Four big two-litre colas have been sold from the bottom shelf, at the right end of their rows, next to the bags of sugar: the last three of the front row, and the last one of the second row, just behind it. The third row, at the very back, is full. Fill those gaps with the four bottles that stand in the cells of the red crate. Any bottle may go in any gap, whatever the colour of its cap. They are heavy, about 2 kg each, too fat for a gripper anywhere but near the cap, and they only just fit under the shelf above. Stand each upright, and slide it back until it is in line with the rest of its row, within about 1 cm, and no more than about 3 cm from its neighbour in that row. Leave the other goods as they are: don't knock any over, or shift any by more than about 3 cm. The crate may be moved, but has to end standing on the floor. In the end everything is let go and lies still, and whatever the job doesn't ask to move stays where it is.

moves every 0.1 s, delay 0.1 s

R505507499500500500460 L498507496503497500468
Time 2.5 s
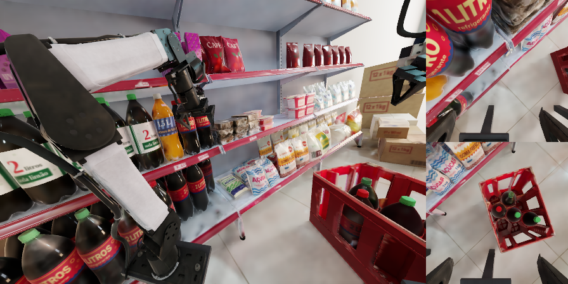C517 R627519326512589544596501473092 L485518365512588545596501472092

R510515499501500500460 L495515492505493499468
R522532498503501499474 L486531483513484498484
R530542495505501499492 L478541475520476497500
R535552492505500499500 L466553472523468498500
R536556493505498499500 L458559478524462499500
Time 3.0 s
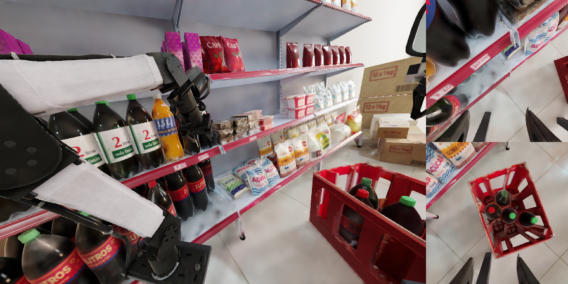C517 R638535325515588545595500468045 L483535357508581558599501485060

R536559493505497500500 L453562487524460501500
R535559494506497500500 L450560494524460502500
R536562496506497500500 L454547499523465501500
R535565496505497501500 L460537501522470500500
R535565495504497502500 L472521503519478499500
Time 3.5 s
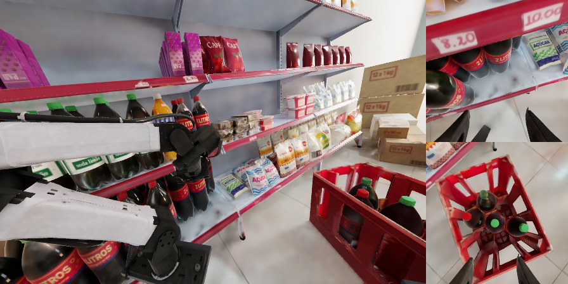C517 R655560322520585549594498465045 L468563351479569569597506523060

R536564495505498502500 L480511503516484499500
R535562496505498501500 L489501503512490499500
R533561496505498501500 L493497503508494500500
R527551498505498502500 L496495503506496500500
R522543498505498502500 L497496503505498501500
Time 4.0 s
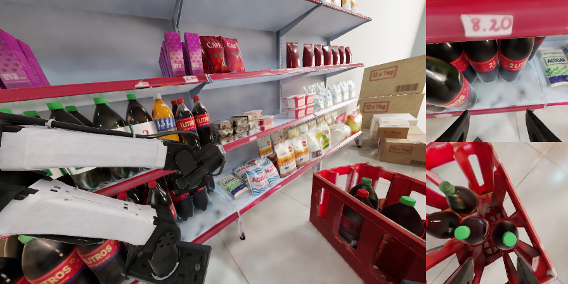C517 R674590319522582552593499463045 L463568351469561573592501539060

R515527500505498501500 L497496503504499501500
R511516502504498500500 L497496502504499501500
R507504504504498500500 L498496502503499501500
R506499504504498500500 L498497501
R506495504504499499500 L499498501
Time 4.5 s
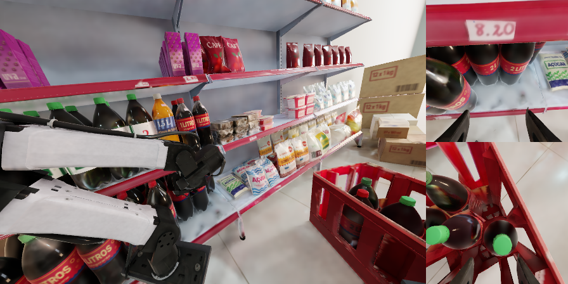C517 R677599317520582553593501464045 L462568352467558574592501540060

R507494505504499499500
R506495505504499499500
R507494505504499499500
R507495504503499499500
R506495504
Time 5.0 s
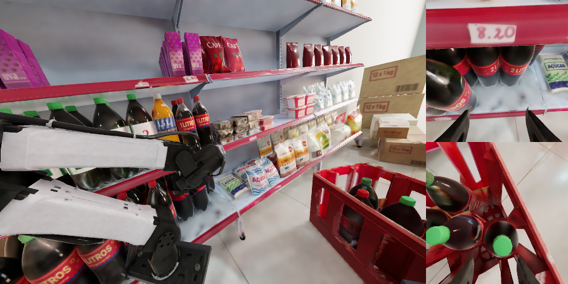C517 R678599318519581555593502465045 L462567352467558575592500540060

R503497503
R501499501
hold
hold
R502505500
R503511501
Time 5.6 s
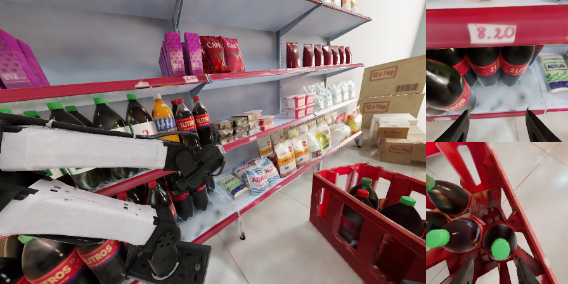C517 R679598319520580557594502465045 L462567352467558575592500540060

R504522501
R504530501
R502531502
R500529502
R500519503
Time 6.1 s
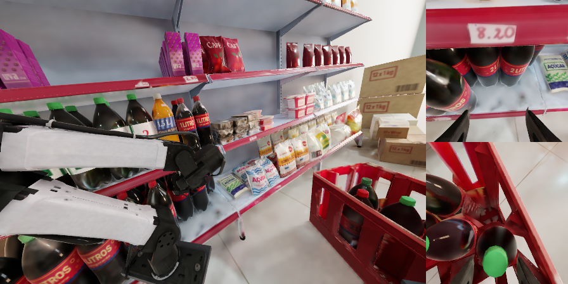C517 R681609320520580557594501465045 L462567352467558575592500540060

R499513503
R499506502
R499503502
R498502501
R498501501
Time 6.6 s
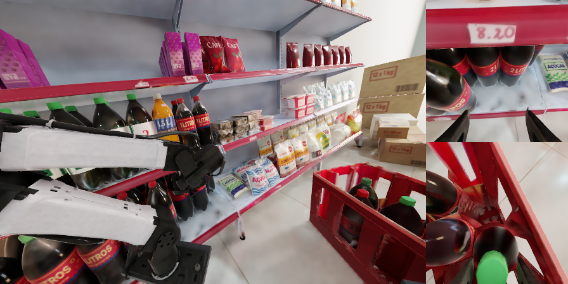C517 R681612320520580557594501465045 L462567352467558575592500540060

R498501501
R498502501
R498501500
R498501500
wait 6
R499501500500501500460
R499501500500500500460
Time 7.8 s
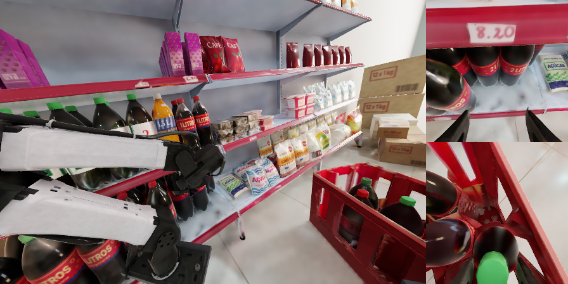C517 R681612320520580556594502465029 L462567352467558575592500540060

R499501499500500500471
R499501499500500500472
R499501499500500500472
R504487503502500498490
R508474508503500497490
R508474508503500497490
R509474508504500496490
R510474508505500496490
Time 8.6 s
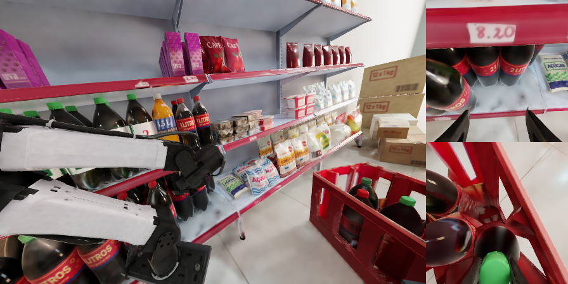C517 R681612320520581555594501465028 L462567352467558575592500540060

R509474508505500496490
R509474508505500496490
R509474508505500496490
R509475508505500496490
R509475510506499496490
R510476511507499496490
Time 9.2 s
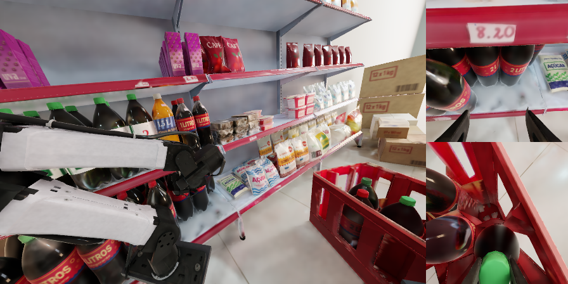C517 R680612319520583553593501463028 L462567352467558575592500540060

R510476512507498495490
R509477512507498495490
R509477512507497495490
R508479512507497495490
R508482512506497495490
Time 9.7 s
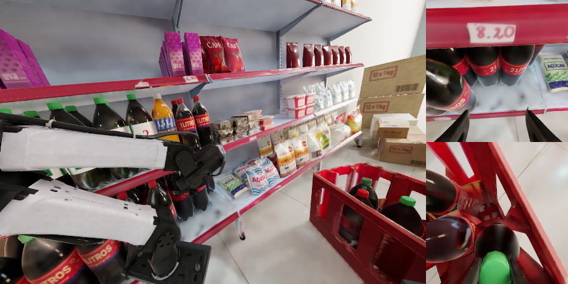C517 R680611319520582553592502462028 L462567352467558575592500540060

R507486510506497496490
R506490508504498497490
R505493507503498497490
R506493506503498497490
R506493505502498497490
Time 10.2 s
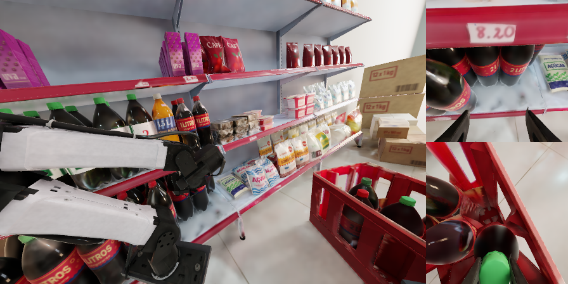C517 R681608320521580556593502463028 L462567352467558575592500540060

R505494504502499498490
R505492504
R506488504502499497490
R506479504502499497490
R505472503
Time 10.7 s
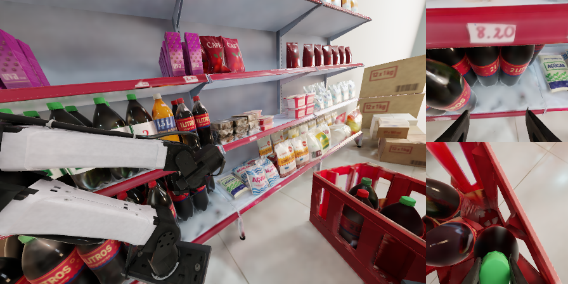C517 R681607321521579557593502463028 L462567352467558575592500540060

R506461502
R506456502501499499490
R507447502
R507441502
R507432502
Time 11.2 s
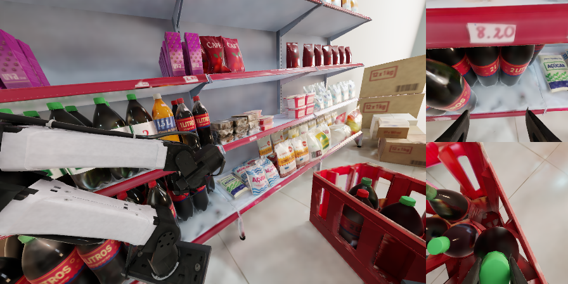C517 R681589321520579557594501465028 L462567352467558575592500540060

R507427502
R508419502
R509413502503502499490
R509405502503502498490
R509400503503502498490
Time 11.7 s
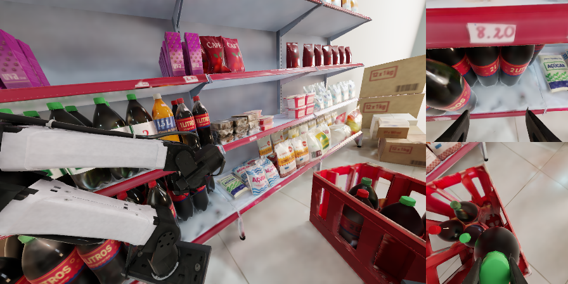C517 R680562321518580557594503466028 L462567352467558575592500540060

R509399503503502497490
R508400502502502496490
R499415505502501496490
R492433508501499499490
R478464514498496503490
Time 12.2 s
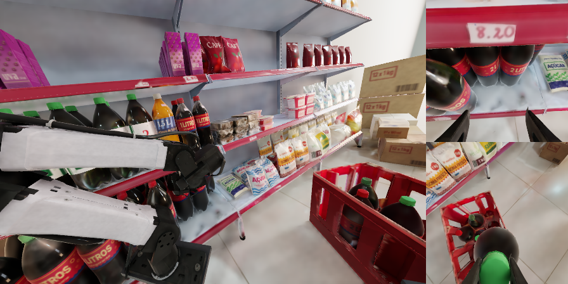C517 R677515321523575562595497468028 L462567352467558575592500540060

R465484519496494506490
R450506525495492507490
R437510525495491506490
R425509522496491503490
R420509521496492502490
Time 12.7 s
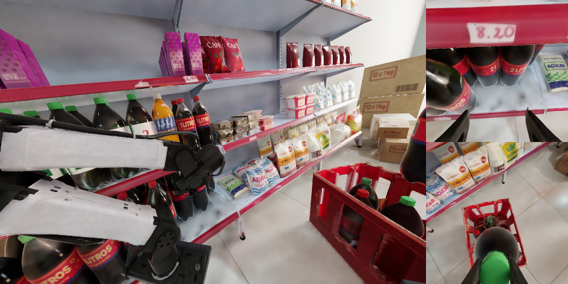C517 R652509332511576564599498486028 L462567352467558575592500540060

R421513523496493501490
R427519525495495501490
R434525527493498501490
R440528528492501499490
R447530529492503497490
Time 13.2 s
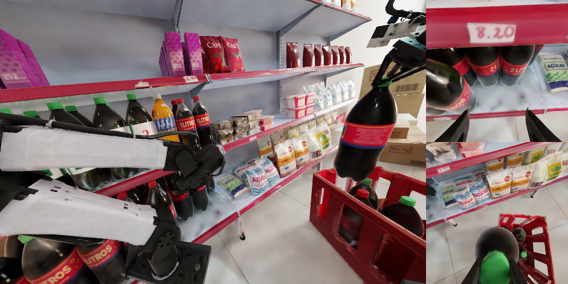C517 R609507342491572569599500514028 L462567352467558575592500540060

R452530530494505494490
R457530531496507493490
R460530533497508491490
R462533536498509491490
R462537540498509490490
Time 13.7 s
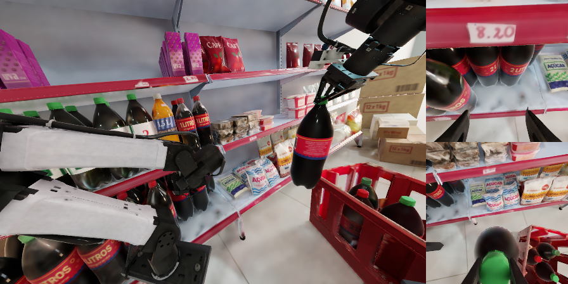C517 R576512347476571566595502532028 L462567352467558575592500540060

R460545546497509490490
R459549547496509489490
R458548546497508489490
R457544545499508489490
R455540545501507489490
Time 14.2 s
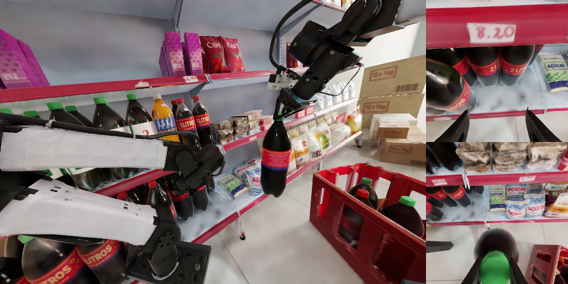C517 R550522355466572560589505544028 L462567352467558575592500540060

R452535545502506490490
R450527547504505491490
R448519549507504493490
R452511548509504494490
R455508547510505495490
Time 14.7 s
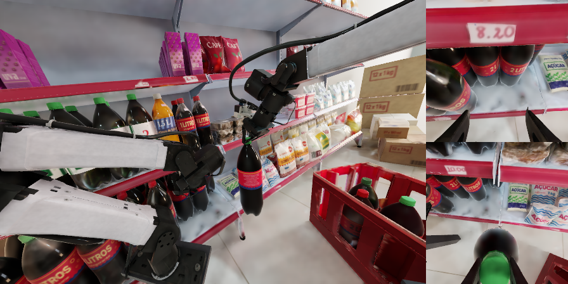C517 R520541363460578547581506558028 L462567352467558575592500540060

R465506542510506495490
R473509537508506494490
R485510533507507493490
R494510530506508492490
R504506527507510492490
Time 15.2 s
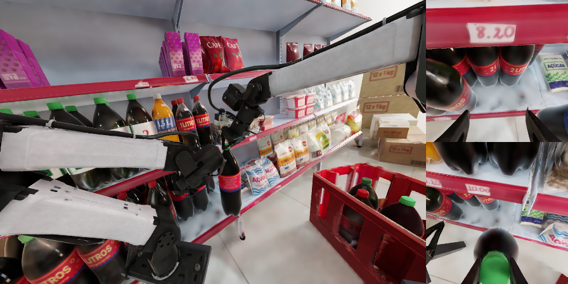C517 R505544367454577544576508564028 L462567352467558575592500540060

R509502527508511492490
R511498527509512493490
R511496527510512493490
R511495527510512494490
R511496527510512494490
R511495526509512494490
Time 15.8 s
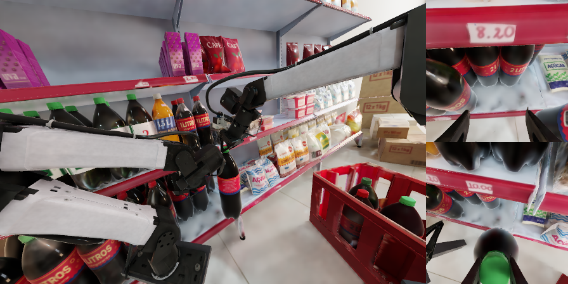C517 R504547368455578543576508565028 L462567352467558575592500540060

R512495523508511494490
R514495519507510494490
R514496514506509494490
R513498511505508495490
R512500508504506495490
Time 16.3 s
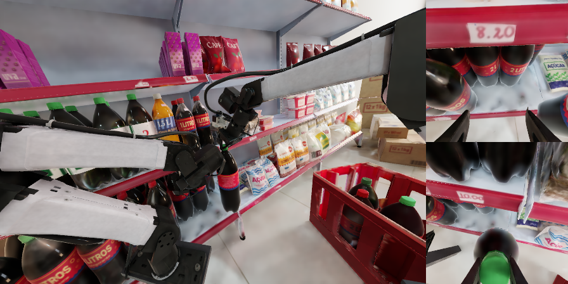C517 R504546372459577549579503561028 L462567352467558575592500540060

R510500506503505496490
R507500504502503497490
R506501503502502497490
R504500502
R503500501
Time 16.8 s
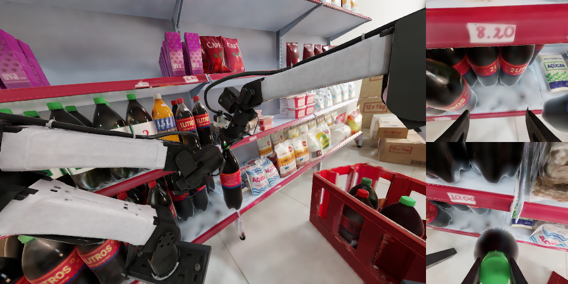C517 R506546374463577552581500558028 L462567352467558575592500540060

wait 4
R500502500
R500504500
R498509502
R497514503501500500490
R494520505
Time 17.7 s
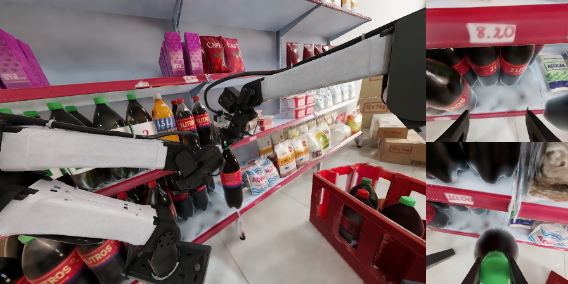C517 R506545374463576553582499558028 L462567352467558575592500540060

R493529506500500500490
R492536507499500499490
R491545507497500498490
R489548508496500497490
R487545509496500497490
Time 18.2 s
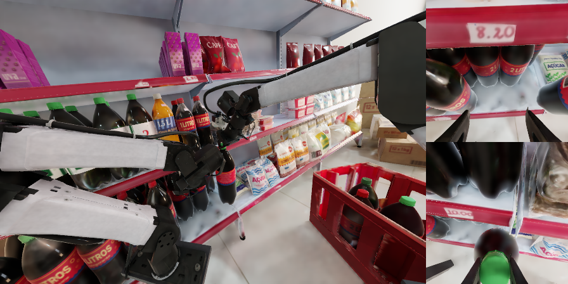C517 R502549380460572557582500558028 L462567352467558575592500540060

R487536509497500498490
R485523511
R483505512502500502490
R482488513505500505490
R484479510506500505490
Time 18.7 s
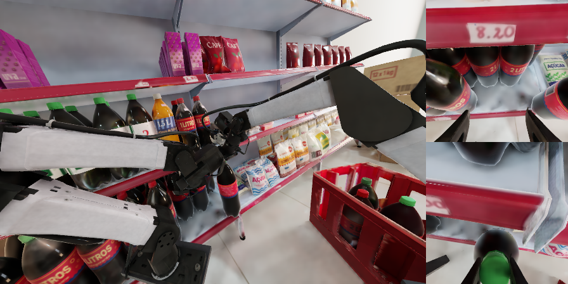C517 R500564382464577553582499557029 L462567352467558575592500540060

R486485507505500504490
R490491504503500503490
R493496502
R494499502
R494498502
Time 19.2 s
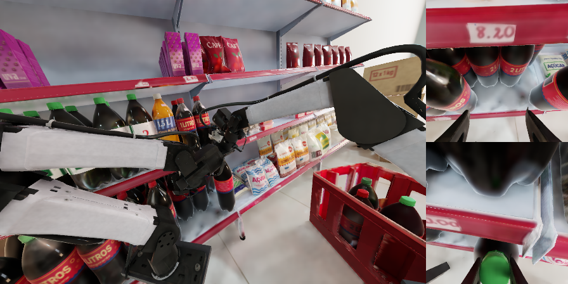C517 R497562384462575555582499558029 L462567352467558575592500540060

R494496502
R495493502
R495490501502500502490
R496489501502500502490
R498492501
